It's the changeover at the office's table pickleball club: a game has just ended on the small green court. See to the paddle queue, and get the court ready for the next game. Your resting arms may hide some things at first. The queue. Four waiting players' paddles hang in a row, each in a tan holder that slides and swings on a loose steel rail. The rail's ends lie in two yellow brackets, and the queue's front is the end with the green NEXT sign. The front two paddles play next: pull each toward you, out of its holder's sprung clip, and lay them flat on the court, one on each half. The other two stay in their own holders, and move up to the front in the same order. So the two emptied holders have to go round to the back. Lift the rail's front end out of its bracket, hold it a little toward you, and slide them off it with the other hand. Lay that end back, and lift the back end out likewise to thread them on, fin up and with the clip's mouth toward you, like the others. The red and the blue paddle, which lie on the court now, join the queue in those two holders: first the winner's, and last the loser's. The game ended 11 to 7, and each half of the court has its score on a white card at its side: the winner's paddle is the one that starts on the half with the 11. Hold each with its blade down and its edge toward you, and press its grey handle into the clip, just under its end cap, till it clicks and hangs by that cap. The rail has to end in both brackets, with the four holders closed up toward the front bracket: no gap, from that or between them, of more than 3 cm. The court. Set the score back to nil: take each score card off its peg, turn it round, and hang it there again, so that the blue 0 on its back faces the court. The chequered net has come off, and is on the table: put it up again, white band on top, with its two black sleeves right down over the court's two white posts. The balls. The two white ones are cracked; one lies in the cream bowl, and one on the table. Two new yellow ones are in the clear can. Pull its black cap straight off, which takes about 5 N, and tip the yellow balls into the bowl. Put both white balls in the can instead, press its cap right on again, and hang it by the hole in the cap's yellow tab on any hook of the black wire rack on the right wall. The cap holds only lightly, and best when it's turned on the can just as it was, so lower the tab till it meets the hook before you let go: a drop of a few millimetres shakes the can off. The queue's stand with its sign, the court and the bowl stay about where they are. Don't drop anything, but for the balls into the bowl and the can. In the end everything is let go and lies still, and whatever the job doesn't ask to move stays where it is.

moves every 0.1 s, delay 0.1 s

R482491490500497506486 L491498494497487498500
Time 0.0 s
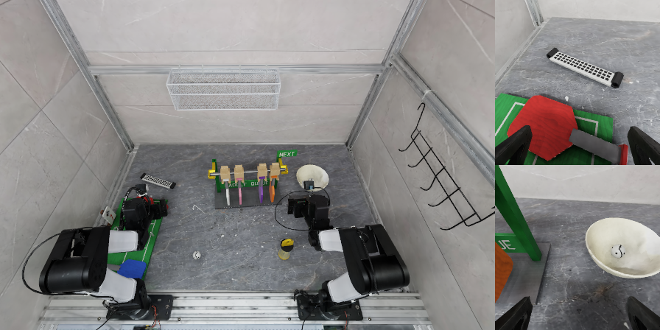C549 R553702381490544589599498512094 L401705378482546587598502519095

R464481480500494513486 L483496487494474495500
R450472472500492518478 L474492483493463494493
R448468469499492521485 L469486483495457495493
R449476470495493522478 L464488480495452496493
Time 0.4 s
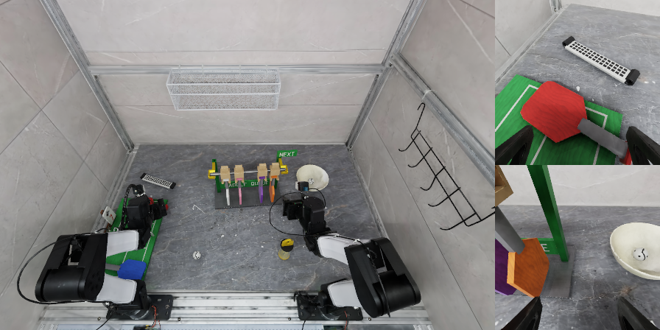C549 R541694375477540589597508522071 L397705375467552579592500539090

R449484471492493522485 L463492473495450497500
R448487475490493523489 L462492470496449499495
R446483479491493524500 L463494467497449502500
R443477485492493525500 L464495465497449505495
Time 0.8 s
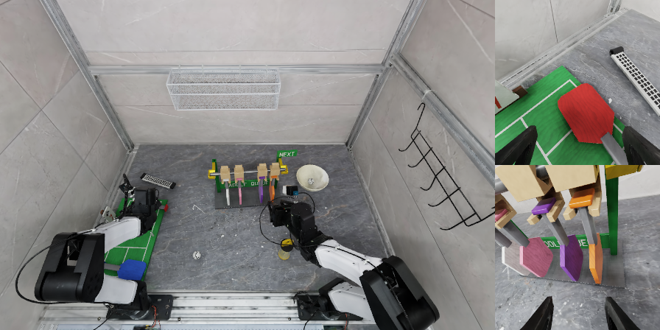C549 R522690365458539582590529532051 L388701371440557556566496575084

R440472488494493526500 L465494463498450507500
R438474490492493526500 L466490462500450510495
R436475491492492527500 L467488460501451513500
R435471493492491528500 L475488465499465512500
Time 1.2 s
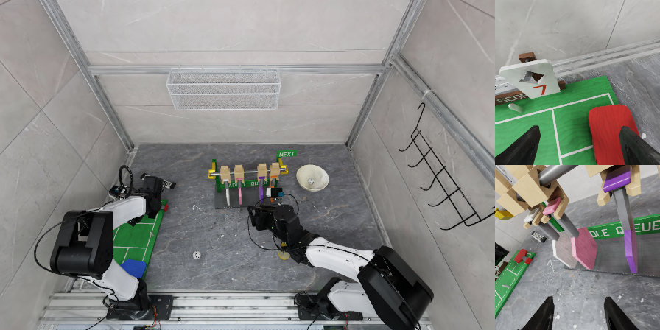C549 R503687359441537572578551537051 L380701366421557523525496597078

R433467493493490529500 L481489469497478511500
R431464492492488529500 L488488475496489509500
R429463490492487529500 L491489484496494508500
R429463489491486528500 L492489490496497507500
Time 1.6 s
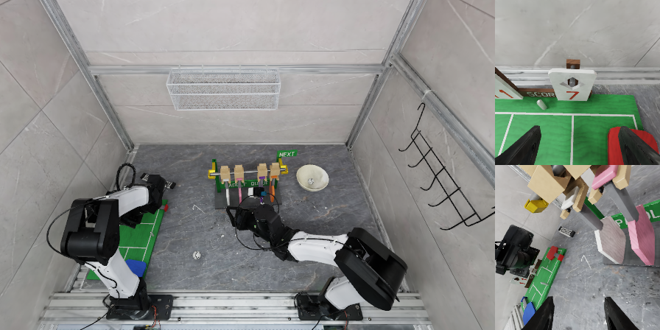C549 R482684356427531561561570537051 L376701360416553505502494600077

R429464487490485527500 L493490492495498507500
R429464486488484526500 L494491493495499506500
R429464485488484526500 L495494495496499504500
R430466483487483524500 L497498496496500502500
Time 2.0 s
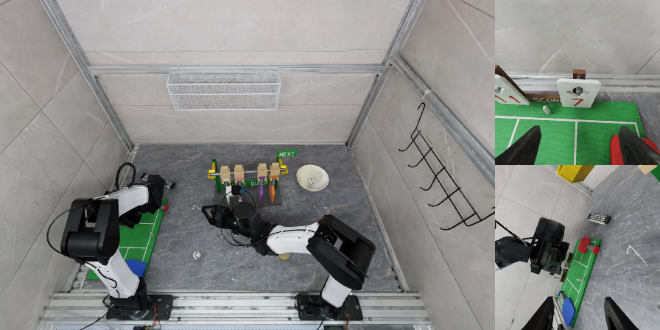C549 R460679352414521546539586533051 L375698359413549502500495600077

R431468482486482523500 L499500498
R453472487491487517500
R475477491495492512500
R492481494499496508500
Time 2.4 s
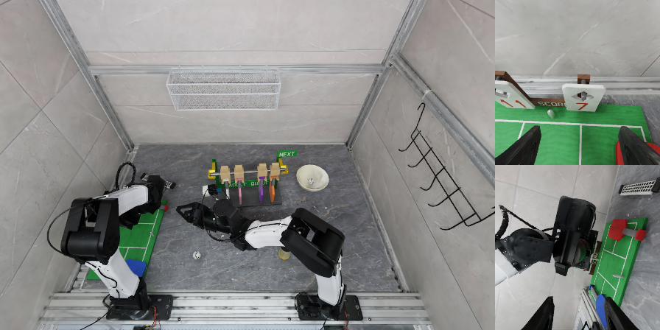C549 R442675349406512532521594526051 L374698358412548501500498600077

R495483497501497507500
R496483498502498506500
R496484499502498505500
R497487499502499504500
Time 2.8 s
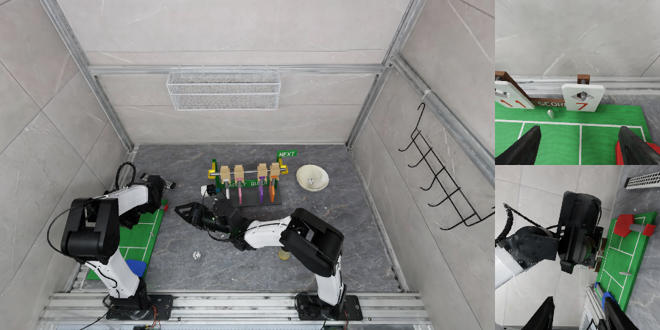C549 R441674347405510529517596523051 L374698358412548501500498600077

R497489500502499503500
R499494500
R499498500
hold
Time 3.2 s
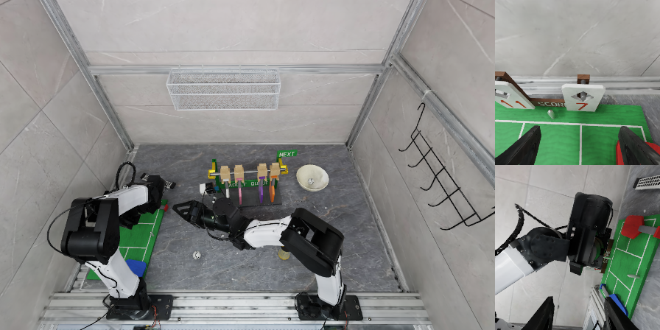C549 R440670347404505528513596525051 L374698358412548501500499600077

hold
hold
L497502501
L495502502
L494503502500501500500
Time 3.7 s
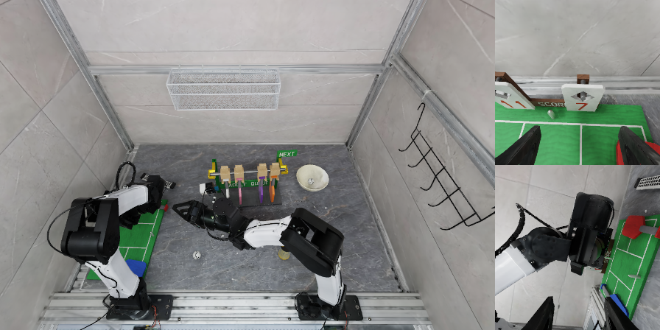C549 R440670347404505528513596525051 L374698358412548501500499600077

L492503501
L491504500499502500500
L491504498
L491505497
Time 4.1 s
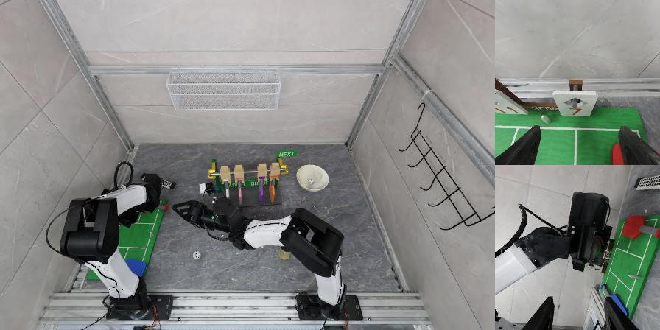C549 R440670347404505528513596525051 L372698360412548502502499600077

L491504497499502500500
L492503497
L492503497
L492501499
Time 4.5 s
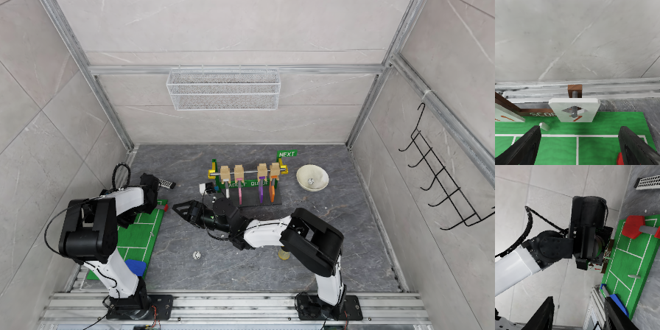C549 R440670347404505528513596525051 L369699360412547502503501600077

L492501498
L492502497
L492502496
L493502496
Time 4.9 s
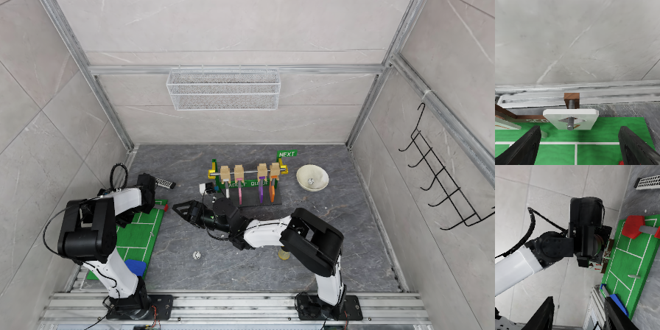C549 R440670347404505528513596525051 L367700360412547503504501600077

L492502497
L492502498
L493502498
L493503498
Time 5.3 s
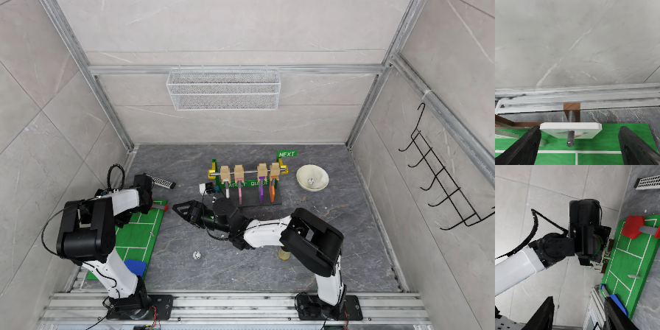C549 R440670347404505528513596525051 L364700360411546502503502600077

L493503497
L493503497
L496502497
L499501498
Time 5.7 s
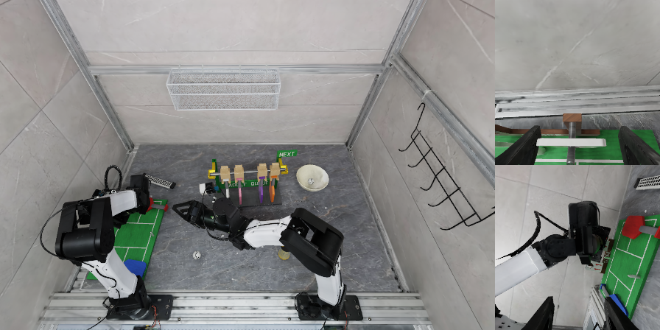C549 R440670347404505528513596525051 L362701360411546502503502600077

L500501498
L500501497
L500501497
L500500497
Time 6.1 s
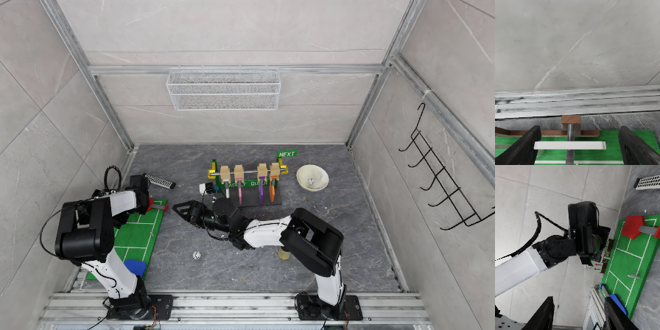C549 R440670347404505528513596525051 L362701360412547502504502600077

L500498500
hold
hold
hold
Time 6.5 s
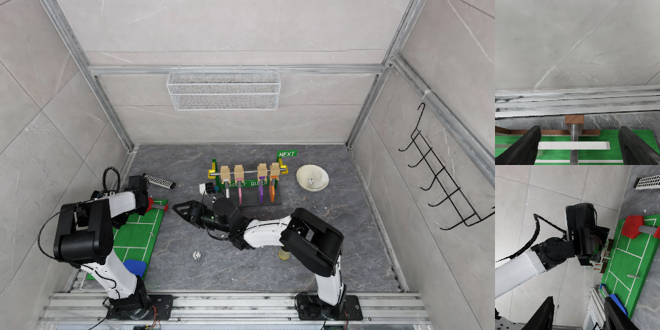C549 R440670347404506528513596525051 L362701360412548503504500600077

hold
L500500499500501500460
L500500499500501500460
L500500499499500500460
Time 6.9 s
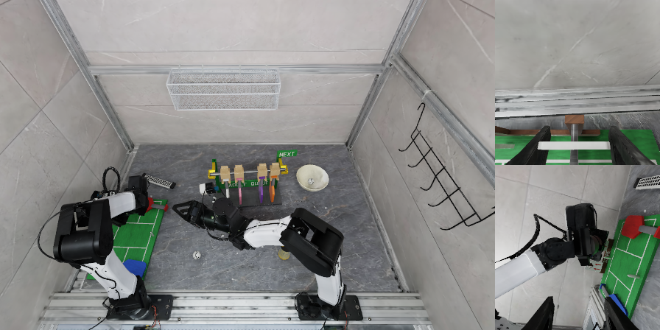C549 R440670347404506528513596525051 L362701360412548504504500600058

L500499502500500500460
L500499502500500500460
L500499502500500500460
L501494501
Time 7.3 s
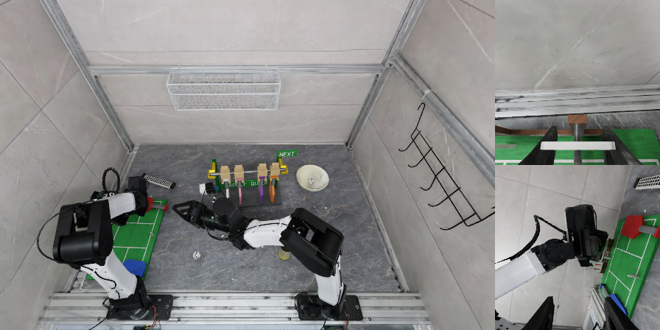C549 R440670347404506528513596525051 L362701359412548504504500600044

L501490501
L511487501
L520486501
L538483499501500499490
L553480495500500498490
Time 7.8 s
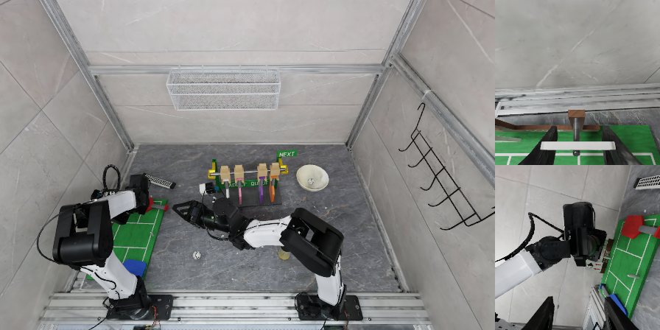C549 R440670347404506528513596525050 L365699360413549504505501600044

L555477491498501488490
L550478485495501478490
L544481480492502466490
L543483479490504458490
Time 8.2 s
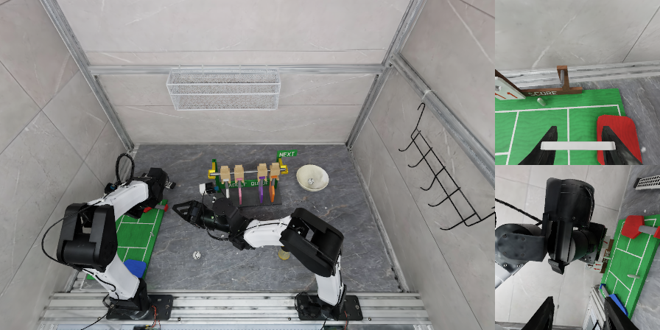C549 R440670347404506528513596525050 L381692363420560510510497599044

L546487480489508453490
L548491481488511451490
L550491482489514449490
L554490484490515448490
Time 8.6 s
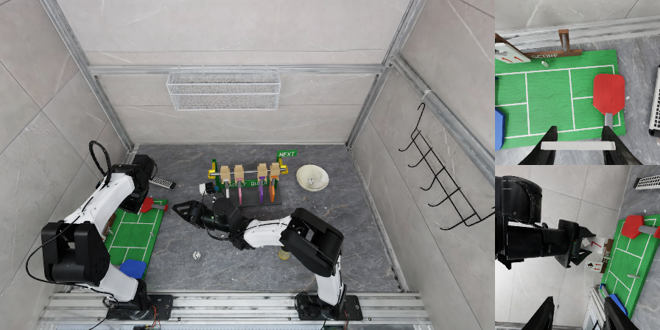C549 R440670347404506528513596525050 L392685360453588511513495599044

L557487485493516448490
L559483486495517447490
L559481486497517447490
L559478488499516446490
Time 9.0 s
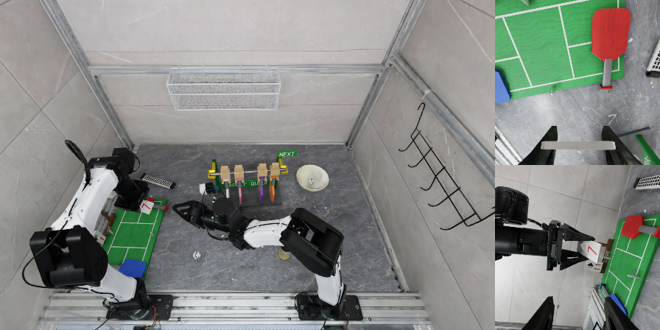C549 R440670347404506528513596525050 L402683358494599509521492597044

L560480488500514452490
L560481489500512457490
L558485488499509468490
L555490485498506477490
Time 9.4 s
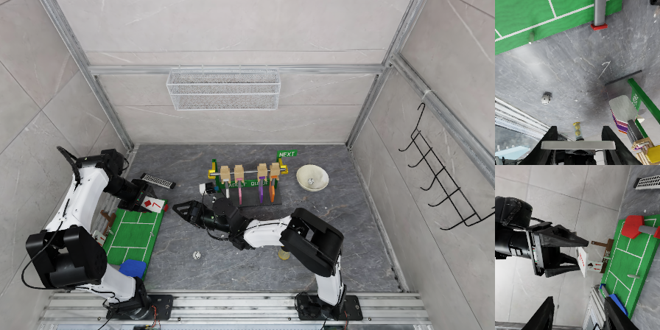C549 R440670347404506528513596525050 L416678356538592509527480594044

L553494482497504484490
L551493483498501489490
L535493490499498492490
L522496495498497494490
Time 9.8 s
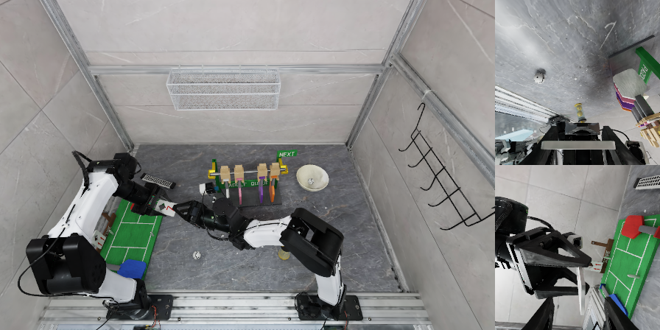C549 R440670347404506528513596525050 L430676351551586506531476592044

L511499499497497495490
L508501499496498495490
L507501498496499495490
L507501497496499495490
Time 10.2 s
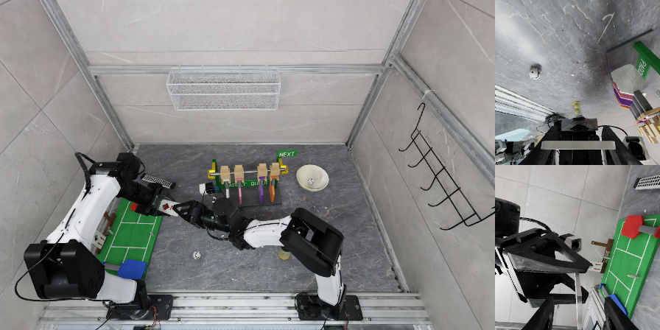C549 R440670347404506528513596525050 L434675351552585507529474592044

L506501497497499496490
L505502498497500497490
L503501499
L502501500
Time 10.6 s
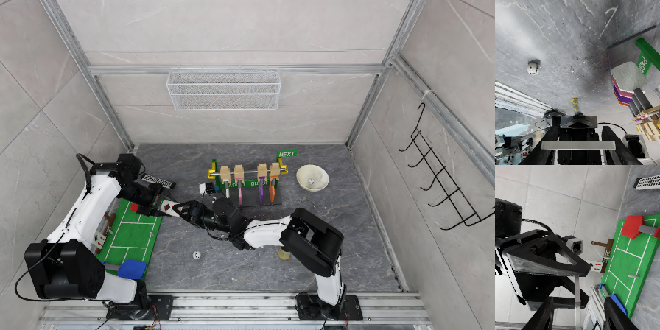C549 R440670347404506528513596525050 L435675350555583506527475593044

hold
hold
hold
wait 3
R500499500500500500460
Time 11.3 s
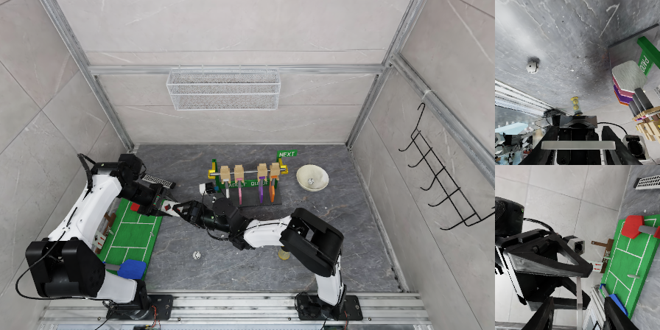C549 R440671347404506528513596525050 L436675350556583505527476593044

R500500500500500500460
R500499500500500500468
R500500500500500500488
hold
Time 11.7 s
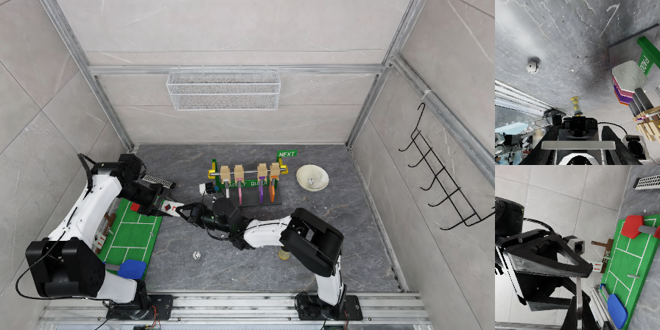C549 R440671347404506528513596525004 L436675350556583505527476593044

hold
hold
L500500500500500500539
L500499500500500500539
L500500500500500500533
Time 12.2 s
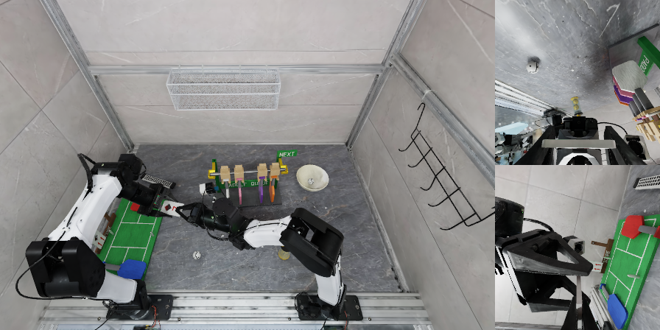C549 R440671347404506528513596525003 L436675350556583505527476593064

hold
hold
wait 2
R500499500521500494497
R500499500543499487497
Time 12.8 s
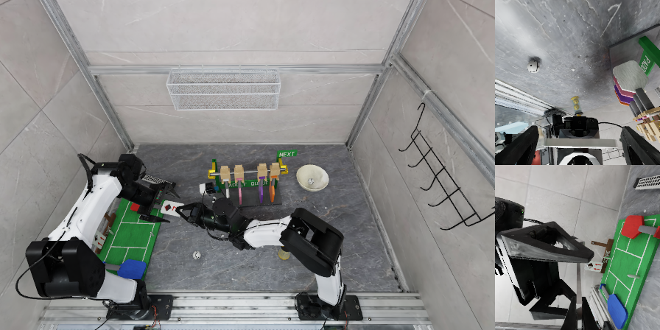C549 R440671347404506528514595527003 L436675350556583505527476593082

R500500500560498481497
R500499499569497478497
R500500499574497477497
R500499499576497476497
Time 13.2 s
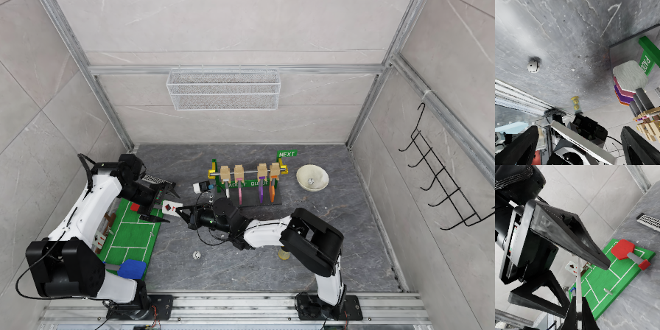C549 R440671347404507528526565571003 L436675350556583505527476593082

R500499499577497476497
R500499499577497476497
R500499499577497476497
R500499499577497476497
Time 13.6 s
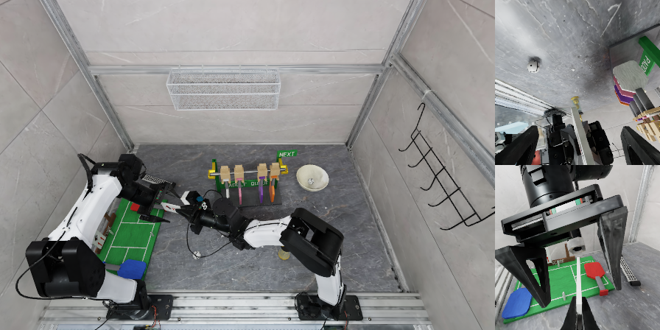C549 R440671347405508529529493596003 L436675350556583505527476593082

R500499499577497476497
R500499499577497476497
R500499499577497476497
R500499499577497476497
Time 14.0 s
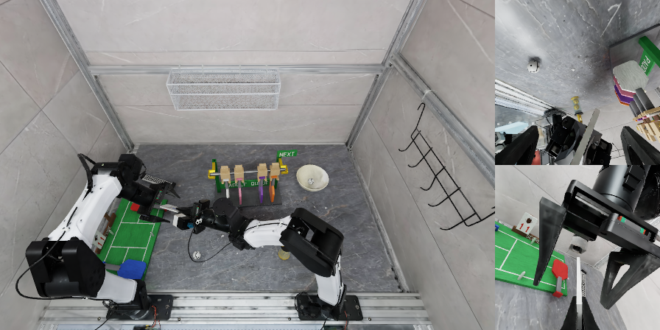C549 R440671348405508531514424564003 L436675350556583505527476593082

R500499499577497476497
R500499499577497476497
R500499499555498483497
R500499499533499490497
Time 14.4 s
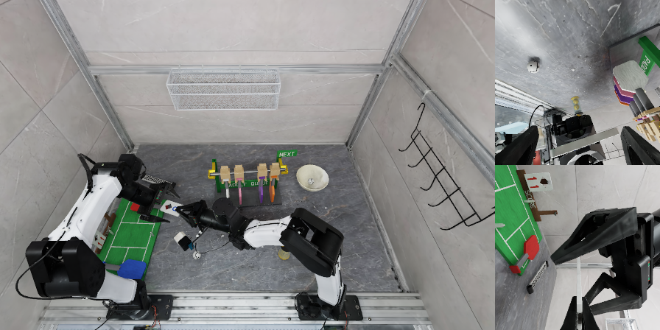C549 R440671348405507532491400496003 L436675350556583505527476593082

R500499499516499495497
R500499499507500498497
hold
hold
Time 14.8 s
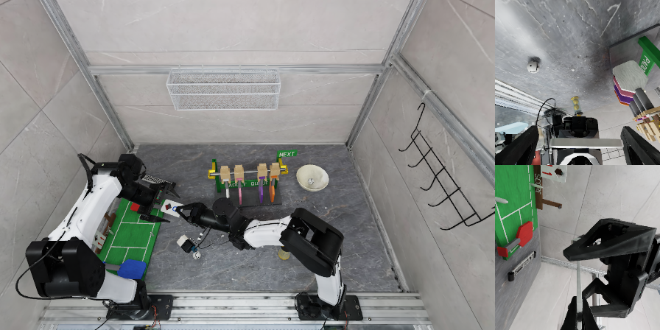C549 R440671348406507532485404475003 L436675350556583505527476593082

hold
hold
L500500500500500500460
L500500500500500500460
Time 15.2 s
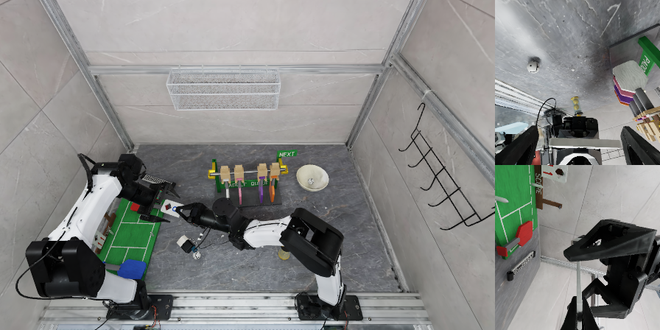C549 R440671348405507532485405474003 L436675350556583505527476593073

L500499500500500500460
L500499500500500500460
L500500500500500500460
L500500500500500500460
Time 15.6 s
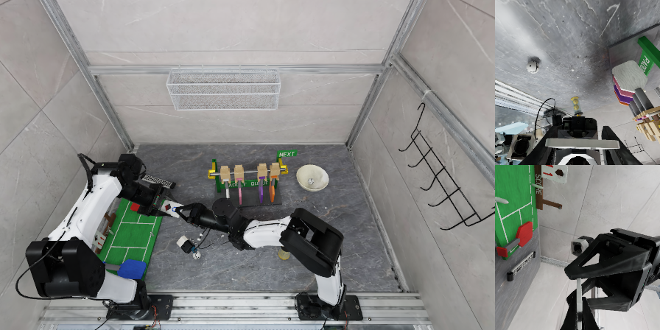C549 R440671348405507532485405474004 L436675350556583505527476593044

L500500500500500500460
R501499501499500501540
R501500501499500501540
R501500500500500500534
R501500500501500500508
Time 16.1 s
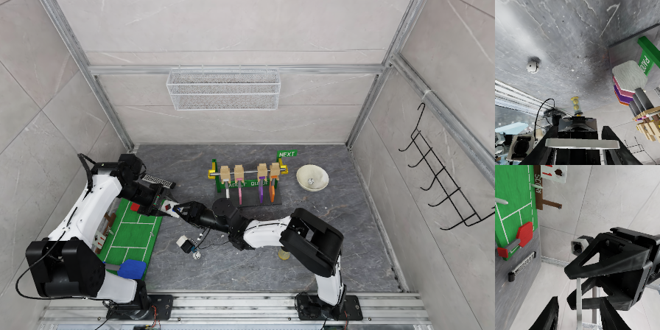C549 R440671348406507532485404476043 L436675350556583505527476593044

R501500500501500500505
hold
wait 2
L486500504
L473501508
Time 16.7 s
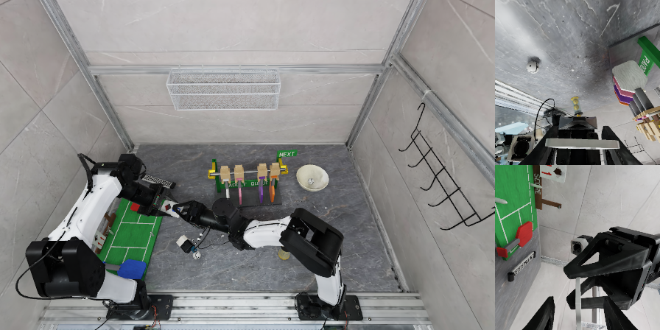C549 R440671348406506532485404476049 L436675350556583505527476593044

L462504510500498507490
L459506508500498512490
L460510504499497525490
L457514502498494534490
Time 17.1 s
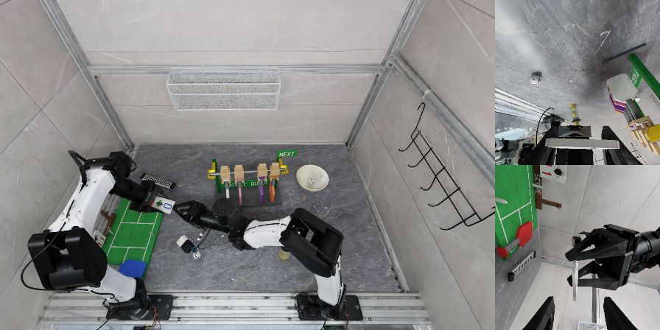C549 R440671348406506532485404476049 L427676354553585507526476594044

L452518502497491542490
L450518502498488546490
L447517505501487549490
L445516505503485551490
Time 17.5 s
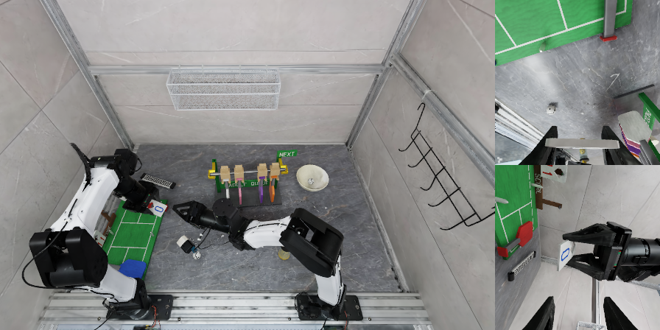C549 R440671348406507532485404475049 L417681355522597505529488595044

L442516504504484552490
L441514505506484552490
L439511507508484553490
L440510507508485553490
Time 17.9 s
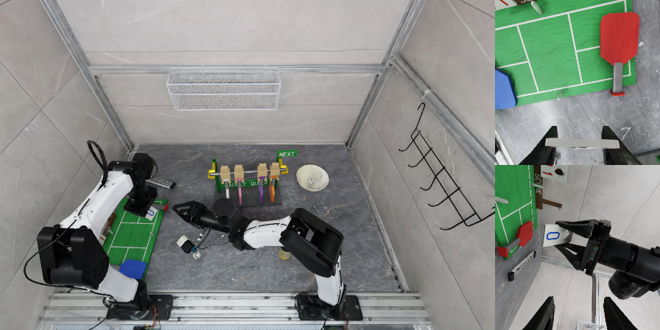C549 R440671348406507532485404475049 L404687356472596506522501598044

L441510508509486553490
L442508508510487553490
L441505508511490548490
L442503508511493542490
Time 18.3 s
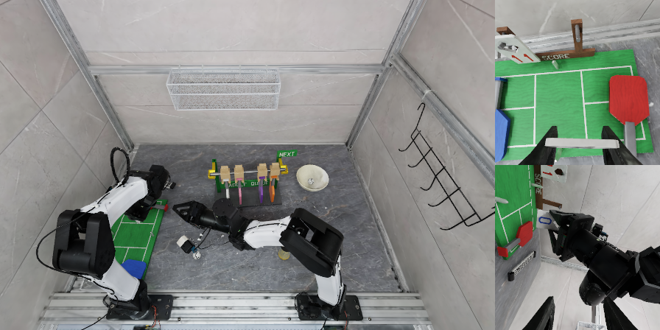C549 R440671348406507532485404475049 L390694357433574503510505599044

L442502507509495531490
L440503507508496522490
L455499507505498516490
L473495505502501512490
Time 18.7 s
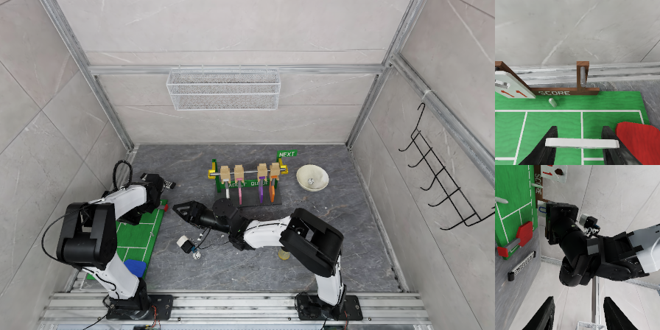C549 R440671348406507532485404475049 L377698357418557503504500600044

L487491505501502510490
L491492500499501509490
L492493496498500509490
L492493494498499508490
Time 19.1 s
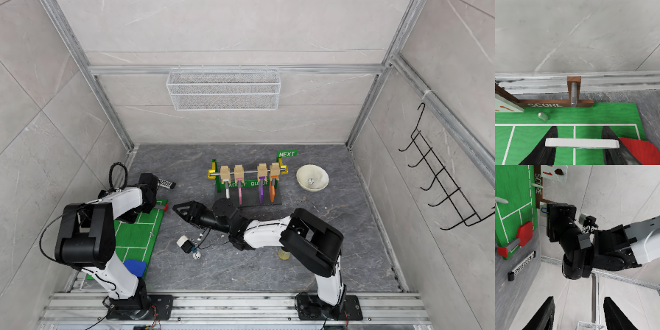C549 R440671348406507532485404475049 L372699360416554506504496600044

L493494494498499507490
L494494496499499505490
L496496498500499504490
L498497499
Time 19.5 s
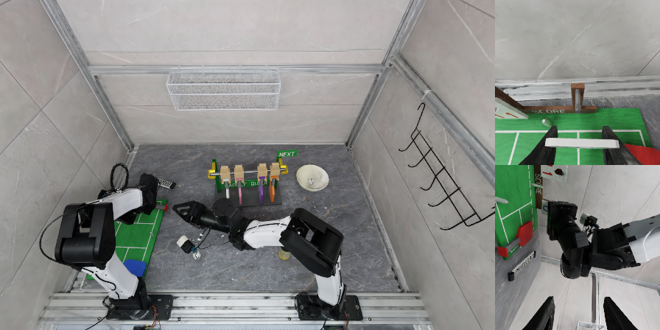C549 R440671348406507532485404475049 L371698359413549505505499600044

hold
hold
hold
hold
